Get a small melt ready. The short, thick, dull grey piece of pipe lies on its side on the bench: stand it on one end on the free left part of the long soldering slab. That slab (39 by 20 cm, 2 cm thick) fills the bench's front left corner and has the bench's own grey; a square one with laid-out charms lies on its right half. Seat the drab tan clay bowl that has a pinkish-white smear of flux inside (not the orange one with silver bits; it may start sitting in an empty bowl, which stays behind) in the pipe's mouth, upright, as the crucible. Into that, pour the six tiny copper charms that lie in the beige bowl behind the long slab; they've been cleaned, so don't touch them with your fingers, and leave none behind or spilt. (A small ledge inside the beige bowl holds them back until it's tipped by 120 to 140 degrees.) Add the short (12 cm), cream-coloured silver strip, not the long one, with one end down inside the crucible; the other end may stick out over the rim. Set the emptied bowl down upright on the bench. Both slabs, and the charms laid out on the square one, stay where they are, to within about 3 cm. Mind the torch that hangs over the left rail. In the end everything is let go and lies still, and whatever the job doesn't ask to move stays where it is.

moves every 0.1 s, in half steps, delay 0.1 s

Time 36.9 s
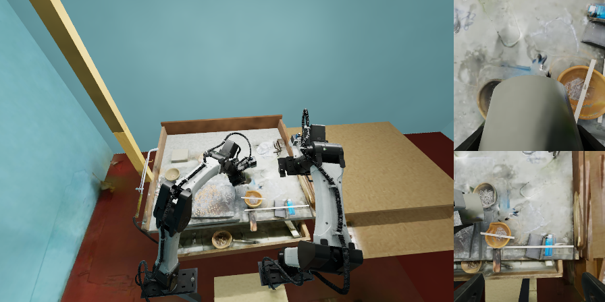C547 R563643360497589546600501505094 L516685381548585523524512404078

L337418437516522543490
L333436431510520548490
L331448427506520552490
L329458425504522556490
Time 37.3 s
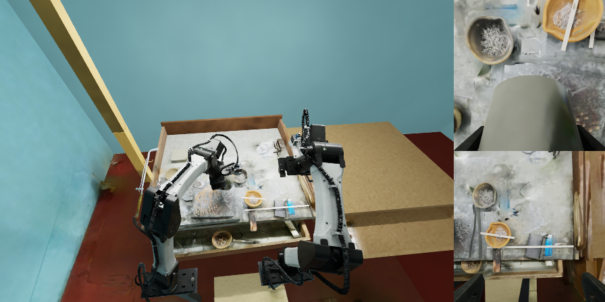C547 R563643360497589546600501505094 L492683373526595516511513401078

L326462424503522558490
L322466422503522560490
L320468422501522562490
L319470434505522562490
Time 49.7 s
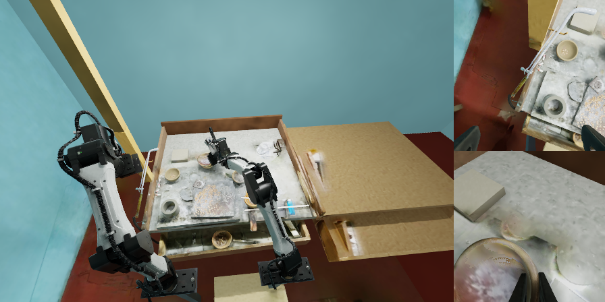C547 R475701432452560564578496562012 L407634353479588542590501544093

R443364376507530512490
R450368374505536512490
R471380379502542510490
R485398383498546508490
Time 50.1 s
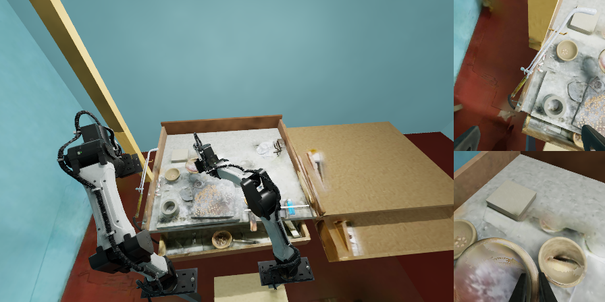C547 R462687410457559568583498555012 L407634353479588542590501544093

R485404383500548508490
R481402381500550510490
R480432375500550506490
R481452377500550504490
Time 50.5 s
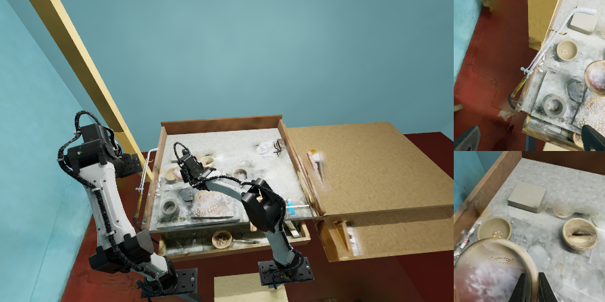C547 R452678389468560573591500541011 L407634353479588542590501544093

R485454377502550504490
R489458378504550502490
R493488392506548500490
R500532402504546494490
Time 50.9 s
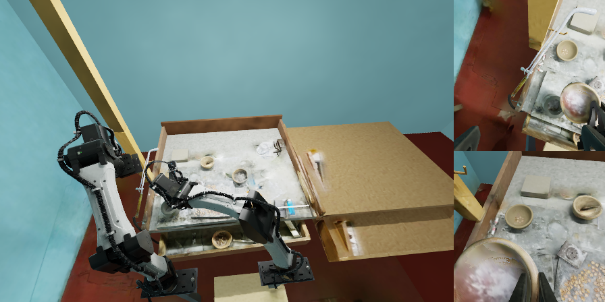C547 R442671365477559577596504526011 L407634353479588542590501544093

R520570445503536488490
R531578485503528488490
R536550508508520490490
R535532522510518492490
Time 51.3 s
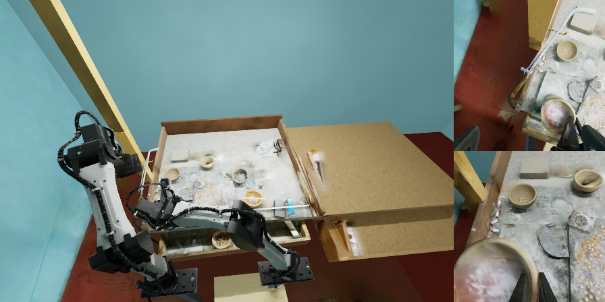C547 R439680352486561578599503515011 L407634353479588542590501544093

R515520517504508498490
R501518514498502502490
R501516514
R503512512
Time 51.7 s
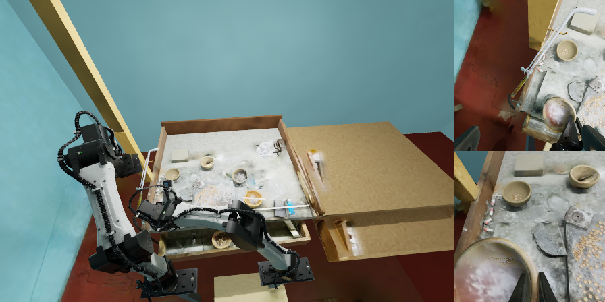C547 R440683353487561578599504513011 L407634353479588542590501544093

R507512512
R508512510
R509512512500502494490
R511512512500502494490
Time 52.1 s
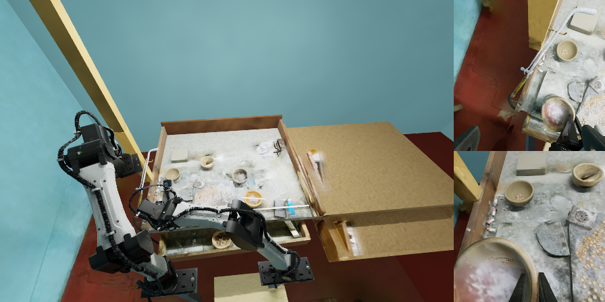C547 R439683353486562577599505514011 L407634353479588542590501544093

R511512512500502494490
R511512512500502494490
R511512512500502494490
R511512512502502494490
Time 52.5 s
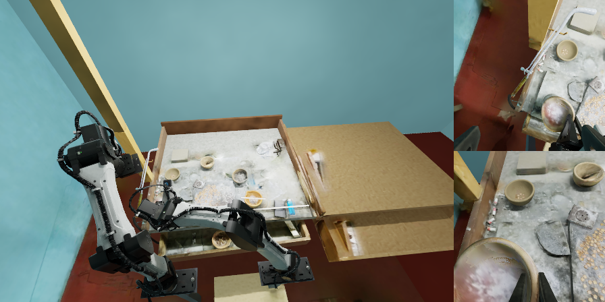C547 R439683353486562577599506514011 L407634353479588542590501544093

R511510512502502494490
R511510512502502494490
R513510511502502494490
R517514517502502496490
R523518523502502500490
R521538523502502496490
R515546521502502494490
R505524518
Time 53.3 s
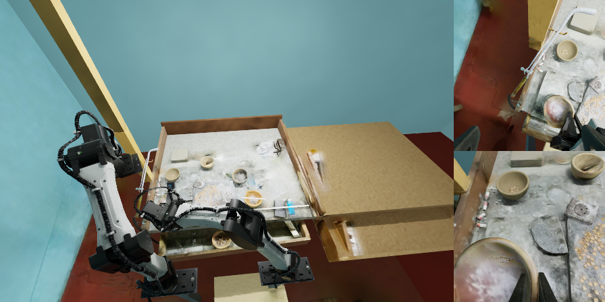C547 R442690354488563577599504513011 L407634353479588542590501544093

R503520512
R502514506502498498490
R498508498500498498490
R500510498
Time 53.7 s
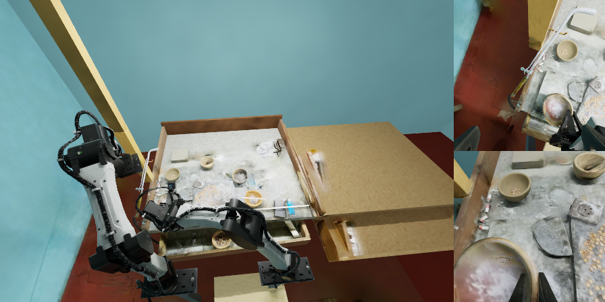C547 R441690355486562577599507512011 L407634353479588542590501544093

R504510500
R504510504
R504510504
R504510502
R504510502
R504510504
R504510502
R504510504
R504510502
R504510502
R506510504
R506510504
R504510502500498494526
R504510502500498494526
R506510504500498494520
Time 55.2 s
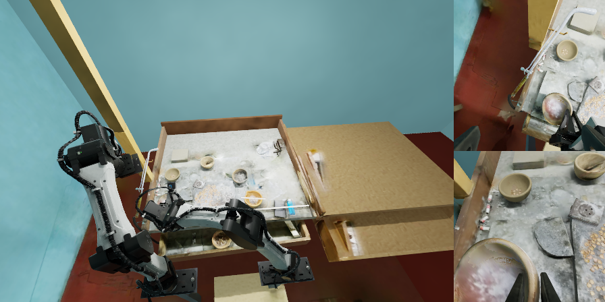C547 R440690355485562577599508512026 L407634353479588542590501544093

R508510502500498494500
R508512502500498492500
R510512502500498492500
R512464499500500494500
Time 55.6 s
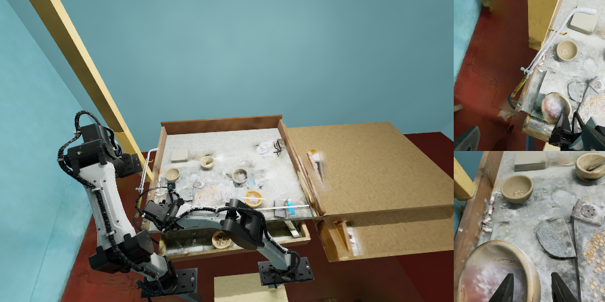C547 R440690355484561578599509512036 L407634353479588542590501544093

R512416497500500498500
R530370505498504498500
R550338510498506498500
R609368509492510490500
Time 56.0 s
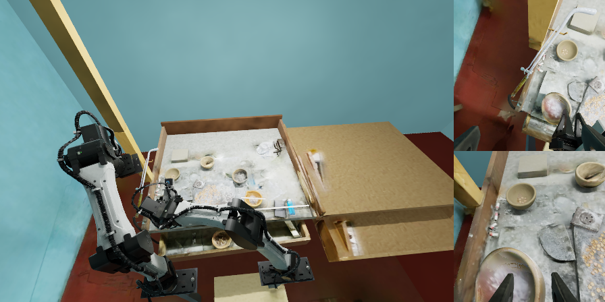C547 R438681355483561578599511512036 L407634353479588542590501544093

R658406507485514485500
R693444512481518483500 L509518520508496506500
R701472511479520483500 L518538539516492509500
R693488508479516483500 L531568567525484517500
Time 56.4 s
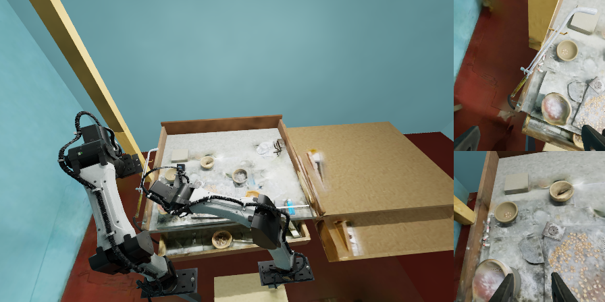C547 R457664358489563576599512505036 L408636353479588542590500544093

R682490502479514483500 L536578597535478522500
R680490498479512487500 L529584615543472528500
R678488494479512487500 L521580623549466530500
R680490486479512487500 L520586627549462530500
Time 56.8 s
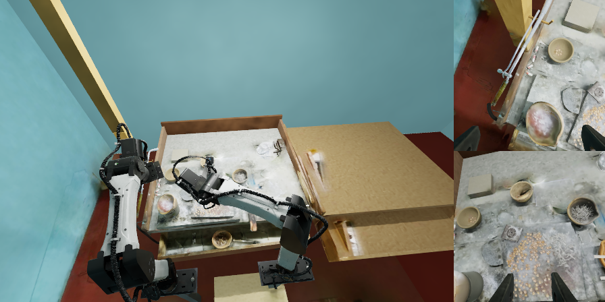C547 R484661361498569572599510493036 L418655361474585546589503545093

R675492480477510487500 L522592629549462530500
R675498472475510487500 L522594627549460530500
R673502466475508487500 L523602623547460528500
R670504456475506487500 L521598617549462528500
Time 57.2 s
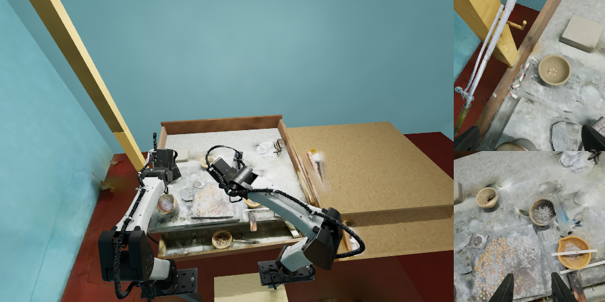C547 R510657362505574567598510481036 L426674377459574553583507555093

R666506449473506489500 L519590611551464528500
R660508441473504489500 L507576620555464526500
R655510437472502491500 L500566628557466524500
R649514429472500491500 L451544624547476516500
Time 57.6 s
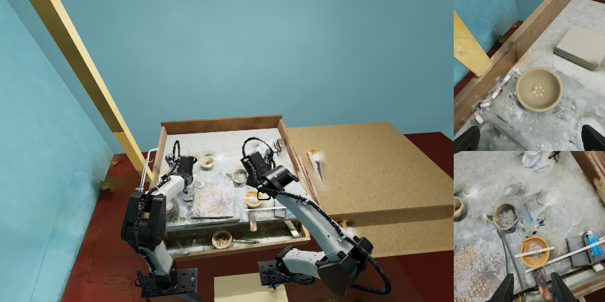C547 R537655359512578562595510469036 L430693393445561557576508565093

R643514428472498493500 L411516624540484510500
R633502428474496495500 L422500582530490507500
R627492434478494495500 L446514540516494507500
R624498441476492497500 L491526512506502506500
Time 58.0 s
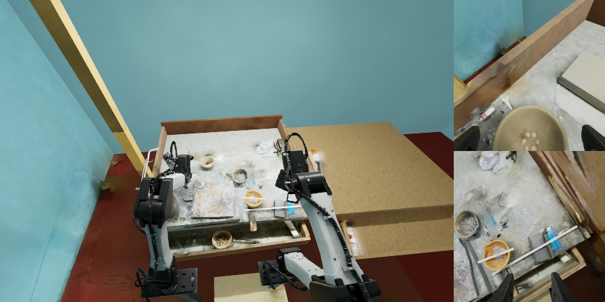C547 R564654352521582553589506456036 L419700408437550559569500573093

R624498451478492497500 L514534505500506506500
R571500467484484499500 L516528499
R519504483488476501500 L518522493496502504500
R480502495492474502500 L518524493
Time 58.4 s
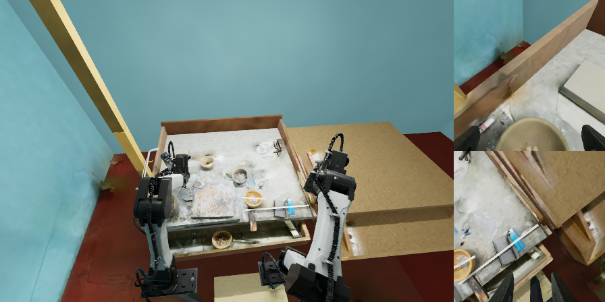C547 R587653345527586544585500447036 L417699409437548561569499573093

R478498491496482502500 L516524493
R481498489496486502500 L514524491
R483498489496488504500 L512524491
R483498489496490504500 L512524491
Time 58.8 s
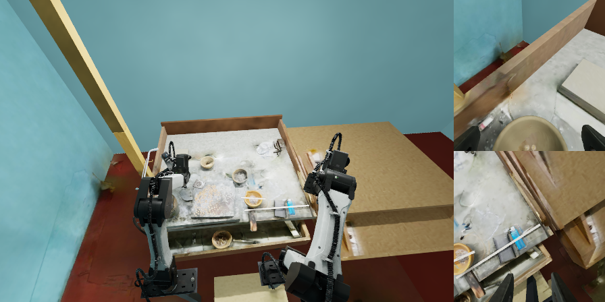C547 R586654345525586544588499452036 L418699409437548561569499572093

R485498489496492504500 L512524491
R485498489496492504500 L512524491
R485498489496492504500 L510522492
R485498489496492504500 L504518494
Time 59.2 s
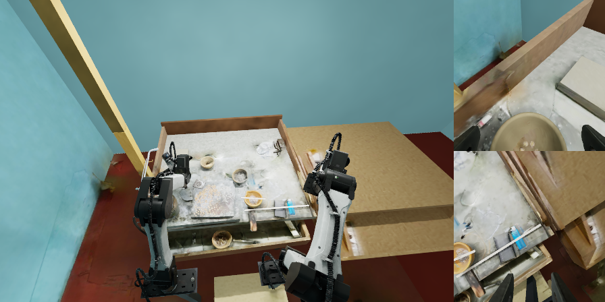C547 R586654345524586545588499453036 L419700409438548562570500571093

R485498489496492504500 L498512496
R485498489496492504500 L494506498
R490496490498494502500 L494506498
R494496492 L494506498
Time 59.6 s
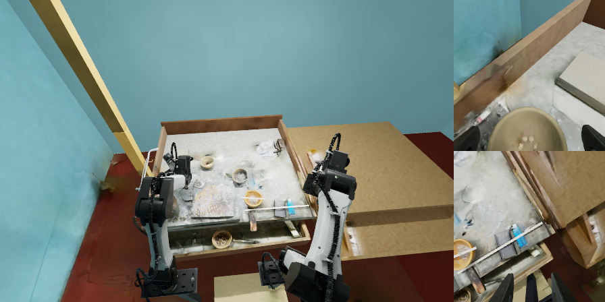C547 R584654345522587544589500455036 L420701408438549561571500571093

R496496494 L494506498
R498496496 L494506498
R498496496 L494504498
R498496498 L496502498
